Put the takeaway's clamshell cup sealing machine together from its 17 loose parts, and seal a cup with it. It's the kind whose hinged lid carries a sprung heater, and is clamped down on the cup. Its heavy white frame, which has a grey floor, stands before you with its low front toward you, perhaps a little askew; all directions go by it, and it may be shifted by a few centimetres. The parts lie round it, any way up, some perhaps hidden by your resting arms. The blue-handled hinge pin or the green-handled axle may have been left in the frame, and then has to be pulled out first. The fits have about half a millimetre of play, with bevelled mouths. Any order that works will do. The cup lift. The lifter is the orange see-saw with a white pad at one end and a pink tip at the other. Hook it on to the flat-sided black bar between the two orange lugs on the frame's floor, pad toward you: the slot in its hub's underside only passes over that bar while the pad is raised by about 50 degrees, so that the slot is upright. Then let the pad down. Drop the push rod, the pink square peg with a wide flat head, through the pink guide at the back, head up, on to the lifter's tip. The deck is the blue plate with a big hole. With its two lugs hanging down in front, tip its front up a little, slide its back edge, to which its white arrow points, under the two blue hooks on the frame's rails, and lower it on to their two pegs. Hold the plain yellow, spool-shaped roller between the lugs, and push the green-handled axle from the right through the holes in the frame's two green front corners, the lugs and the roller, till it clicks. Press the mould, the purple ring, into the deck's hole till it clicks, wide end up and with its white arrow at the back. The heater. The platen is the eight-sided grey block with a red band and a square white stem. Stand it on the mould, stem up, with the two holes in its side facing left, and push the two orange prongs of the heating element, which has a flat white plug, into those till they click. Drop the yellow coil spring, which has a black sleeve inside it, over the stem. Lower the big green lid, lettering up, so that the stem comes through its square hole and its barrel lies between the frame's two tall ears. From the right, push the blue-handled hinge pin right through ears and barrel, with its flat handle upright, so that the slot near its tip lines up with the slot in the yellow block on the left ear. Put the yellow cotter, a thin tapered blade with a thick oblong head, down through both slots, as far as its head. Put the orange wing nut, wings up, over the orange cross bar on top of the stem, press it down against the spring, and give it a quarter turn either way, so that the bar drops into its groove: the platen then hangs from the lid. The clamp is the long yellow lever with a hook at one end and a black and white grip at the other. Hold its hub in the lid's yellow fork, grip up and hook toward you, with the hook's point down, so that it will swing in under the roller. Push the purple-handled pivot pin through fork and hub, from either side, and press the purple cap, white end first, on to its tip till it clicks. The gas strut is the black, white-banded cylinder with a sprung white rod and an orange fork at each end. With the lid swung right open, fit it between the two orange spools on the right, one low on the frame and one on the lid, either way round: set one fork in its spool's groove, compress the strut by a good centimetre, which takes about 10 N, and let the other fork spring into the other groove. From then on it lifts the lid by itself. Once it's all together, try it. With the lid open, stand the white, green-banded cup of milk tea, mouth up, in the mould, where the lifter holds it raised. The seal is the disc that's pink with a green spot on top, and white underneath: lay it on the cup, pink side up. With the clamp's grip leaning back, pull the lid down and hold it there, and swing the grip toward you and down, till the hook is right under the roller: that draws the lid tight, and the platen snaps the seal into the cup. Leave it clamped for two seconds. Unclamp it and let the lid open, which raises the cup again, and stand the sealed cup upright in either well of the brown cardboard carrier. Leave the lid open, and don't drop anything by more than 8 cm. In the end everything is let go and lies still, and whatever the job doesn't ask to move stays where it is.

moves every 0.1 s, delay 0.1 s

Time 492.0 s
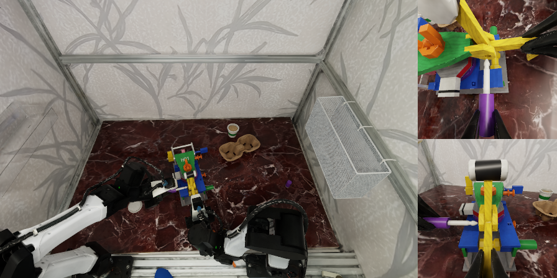C551 R485693335473514595596501528010 L461692341562569537527526407016

L499502499
hold
hold
hold
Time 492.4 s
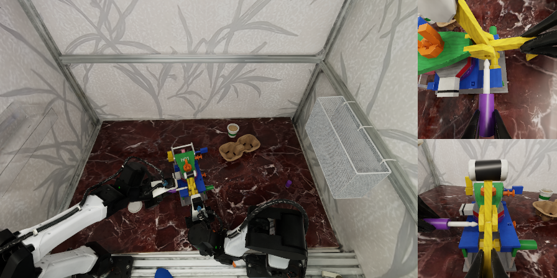C551 R485692335472514595596501528010 L461692340562570537527525407016

hold
L499500500501500500490
L500498500501501499490
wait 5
L501499499
hold
hold
hold
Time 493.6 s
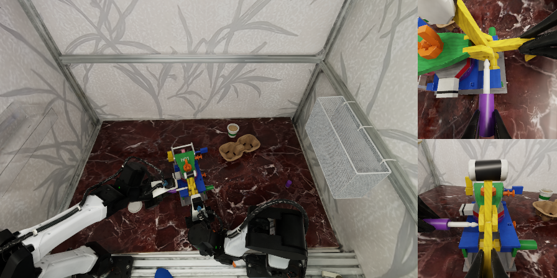C551 R485692335472514595596501528010 L462692340562569536526525407016

hold
hold
hold
L501502501
L503502502500499500490
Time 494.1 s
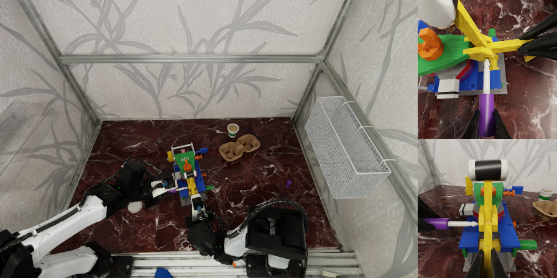C551 R485692335472514595596501528010 L462691340563569536526525407016

L506501503
L507502504
L508502504
L510501505
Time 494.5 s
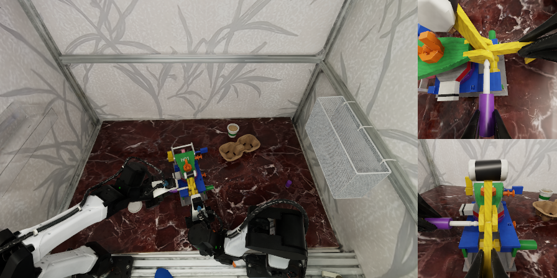C551 R485692336472514595596501528010 L463691340563568537526526407016

L509499505
L510497505500499500490
L511497505
L511497505
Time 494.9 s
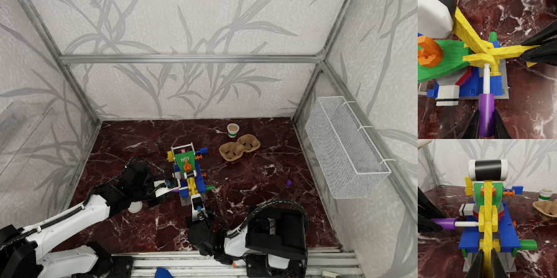C551 R485692336473514595596501528010 L465692341563568538526527407016

L512497505
L512497505
L511497504
L511497505
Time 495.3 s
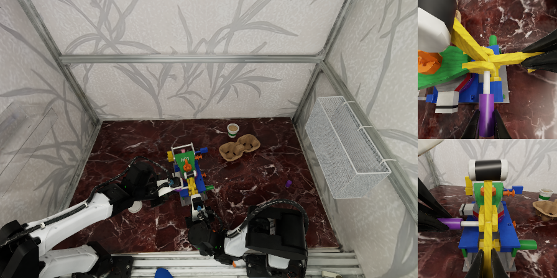C551 R485692336473514595596501528010 L467692342563568537526527407016

L512497505
L511497505
L512497505
L512497505
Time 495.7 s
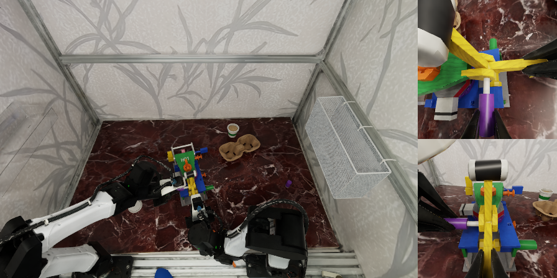C551 R485692336473514595596501528010 L469692342563568537526527407016

L512497505
L512497505
L512497505
L512496505
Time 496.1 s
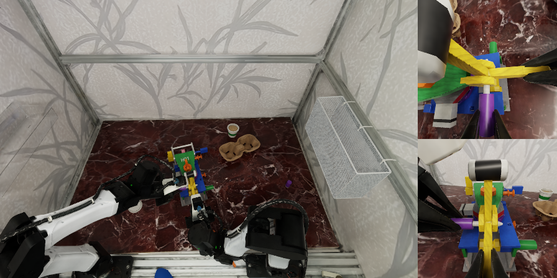C551 R485692336473514595596501528010 L471692343563568537526527407016

L511494504501499498490
L511492504501500497490
L510491504502500497490
L510491504502500497490
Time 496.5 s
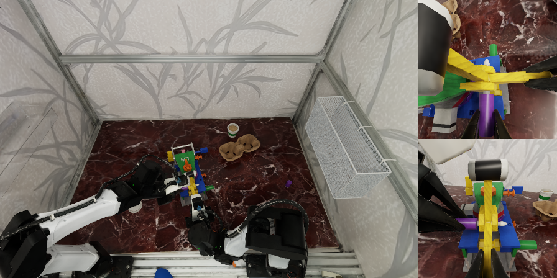C551 R485692336472514595596501528010 L473692343563568537526527407016

L510492504502500497490
L510492504501500497490
L510492504501501497490
L510492504501501497490
L508491503
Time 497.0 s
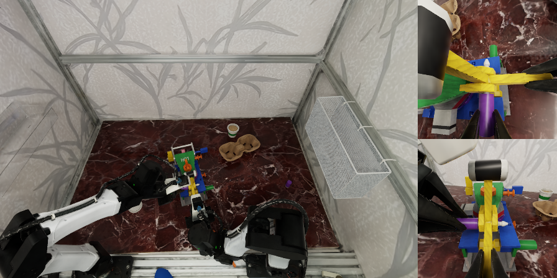C551 R485692336473514595596501528010 L473692344563568538526527407016

L506491503
L505492502
L505492502
L504493502
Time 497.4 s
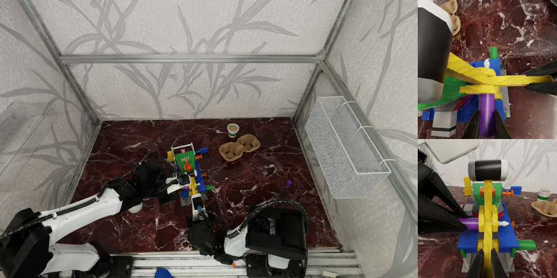C551 R486692336473514595596501527010 L474691344563568537527526407016

L504493502502501498490
L504493502502501498490
L504493502503501498490
L504493502503501498490
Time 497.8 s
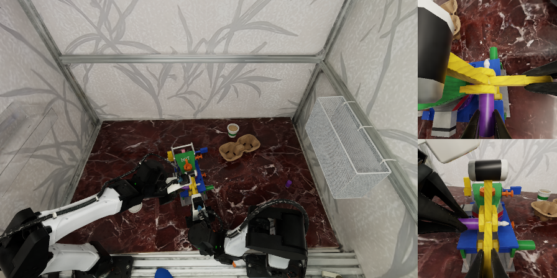C551 R486692336474513596596501526010 L474691344563568537527526407016

L504494502502501498490
L504494502502501498490
R501499501499501500491 L498502500498499500490
R503498501498502499491 L494509498495498502490
R504497501497503499491 L490514496492498504490
R504498501497503500491 L488517495491498505490
R503497501494502499491 L488518495488498504490
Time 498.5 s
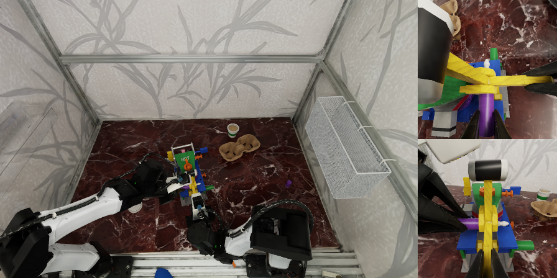C551 R486691336474515595596501526010 L474691344563568537527525407016

R503497502491502498491 L489519494484498502490
R501495501488501497491 L491517494481499501490
R501496501486501496491 L492516494480499500490
R500497500485501496491 L493514494481499499490
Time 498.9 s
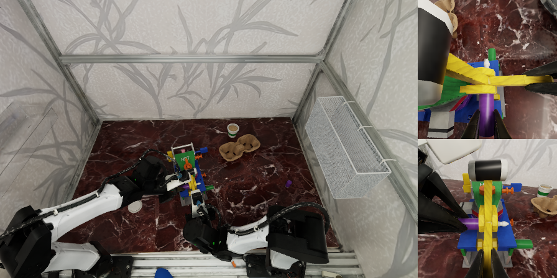C551 R486690336474524594596500527010 L474690344565570530528516405016

R499497500484501497491 L495512495482500498490
R499497500484500497491 L496509496482500497490
R499497499484500497491 L498507496482500496490
R498497499484499497491 L499505497483501495490
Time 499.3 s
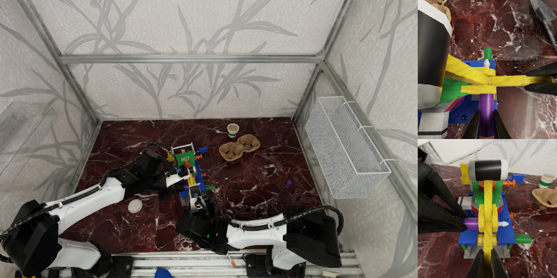C551 R486689336476537590596499526010 L474691344567571521528503404016

R498497499484500497491 L500503497484501495490
R498498499488500499491 L499503498488501496490
R498499498493500500491 L499502498492500497490
R499501498496500501491 L499502499496500498490
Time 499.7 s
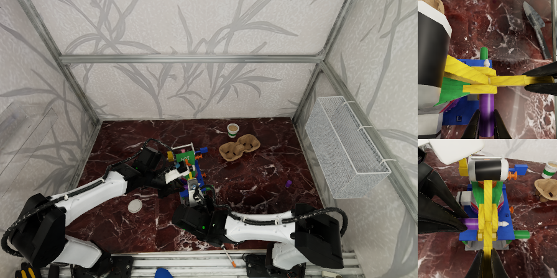C551 R486688336478551583596499527010 L474691344570570512528488405016

R499501498 L499503499496500498490
R499501499 L499503499496500498490
R499502498 L499503499497500498490
R499502499 L499503499497500499490
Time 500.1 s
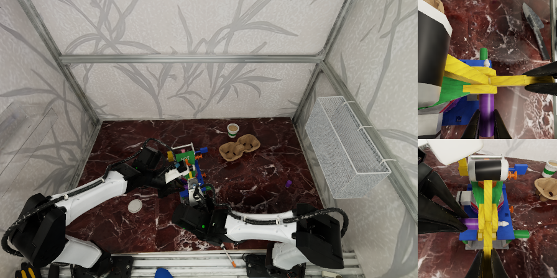C551 R486687336478552582596499526010 L474691344571570511528487405016

R499502499 L499503499497500499490
R499502499 L498503499497500499490
R499502499 L498503499497500499490
R499502499 L499503499497500499490
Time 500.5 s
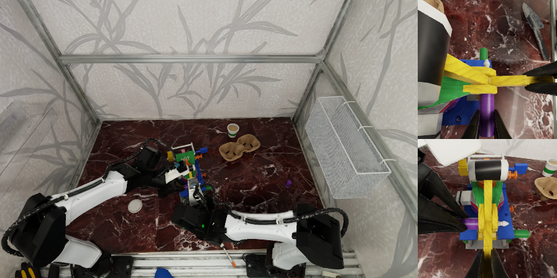C551 R486687336478553582596499526010 L474691344571570511528487405016

R500502500 L499503499497500499490
L499503499497500499490
L499503499497500499490
R499502499 L499503499497500499490
L499503499497500499490
L499503499497500499490
L499503499497500499490
L499503499497500499490
L499503499497500499490
L499503499497500499490
L499503499497500499490
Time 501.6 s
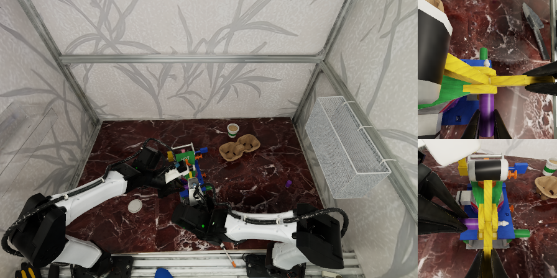C551 R486687336478553582597500526010 L474691344570570511528487405016

L499502499497500498490
R501500501501500500516 L499502499497500498490
R501499501501500500516 L499502499497500498490
R502497501502500499513 L499502499
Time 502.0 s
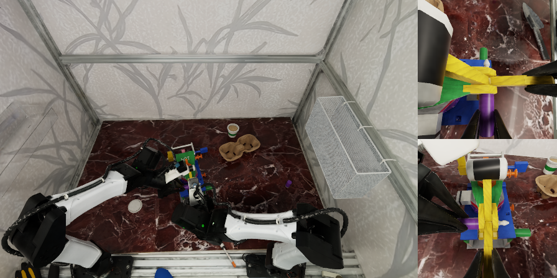C551 R485688336477554581597503526018 L474691344571570511528487405016

R506492504505501497500 L498503499
R509486497506502496500 L498503499
R511481489506501496500 L498503499
R513476483506501496500 L498503499
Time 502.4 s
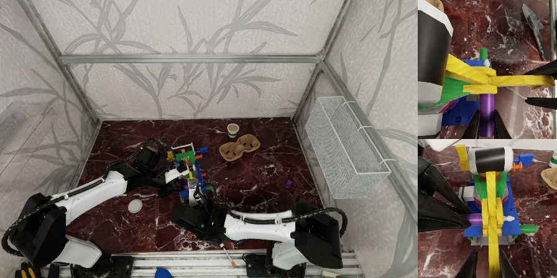C551 R485689335476556579597505526025 L474691344571570511528486405016

R514469480507501496500 L498503499
R514465484506499495500 L498503499
R514464488504498493500 L498503499
R519467496500494489500 L498503499
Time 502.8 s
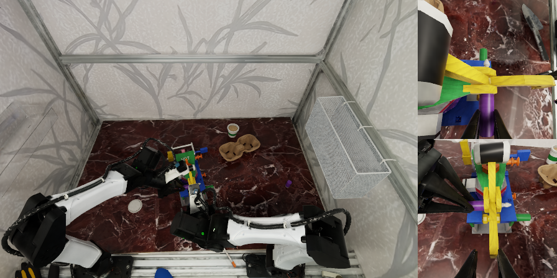C551 R487686328476559577596504527025 L474691344571570511528486405016

R526471501496490484500 L498503499
R539480508494487478500 L498503499
R547485512493485474500 L498503499
R552490514492482472518 L498503499
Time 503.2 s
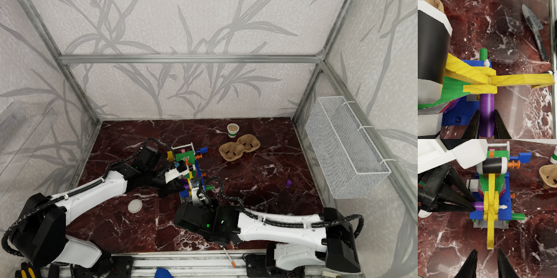C551 R489679327473565571595504532025 L474691344571570511528486405016

R553492513492480472518 L498503499
R542494508495482477510 L498504499
R541495506496481479500 L498503499
R543496508495481479500 L498503499
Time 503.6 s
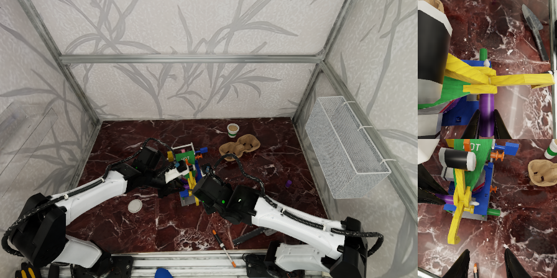C551 R503677333479579558590493543043 L474691344571570511528486405016

R542495510496483481500 L498504499
R544494511496483481500 L498503499
R545497510495481480500 L498504499
R544498509495481481500 L498504499
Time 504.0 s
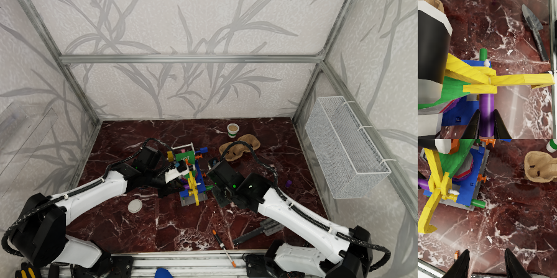C551 R513677337483586548585488552043 L474691344571570511528486405016

R547500510495481480500 L498504499
R546504510493479480500 L498504499
R547505510493480480500 L498504499
R547506510492479480500 L498504499
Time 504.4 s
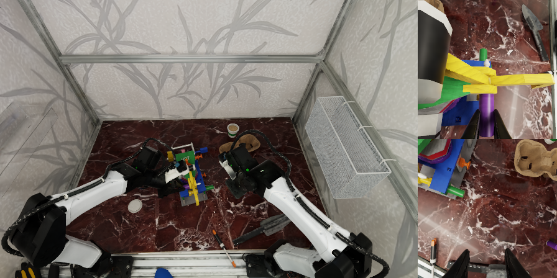C551 R526677343489591539579484559043 L474691344571569511528486405016

R547507508491478480500 L498504499
R546507508491479480500 L498504499
R547510507490479480500 L498504499
R547511506490478480500 L498504499
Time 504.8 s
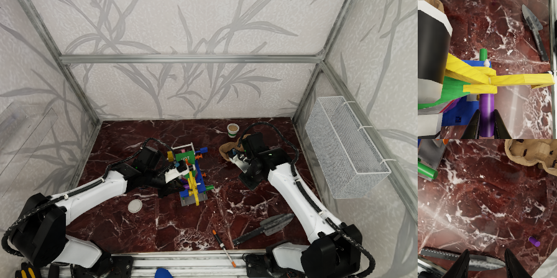C551 R538680349496595530571482568043 L474691344571569511528486405016

R548511506490479481500 L498504499
R548512506489479481500 L498504499
R548513506488479480500 L498504499
R547513505488480480500 L498504499
